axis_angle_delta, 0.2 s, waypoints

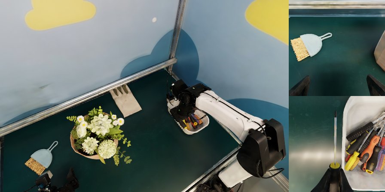R 340 -315 117, 9 -2 -100, -2 -100 2, 16. L 381 295 74, 90 -6 -43, -5 -100 3, 92. Camera 155 2 762, 50 -29 -82, -50 -87 1

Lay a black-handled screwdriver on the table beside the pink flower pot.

right position: 0.2 0.2 1.0; rotation: 0.22 -0.76 0.62 2.6; gripper: 1.1
left position: 0.0 0.0 0.0
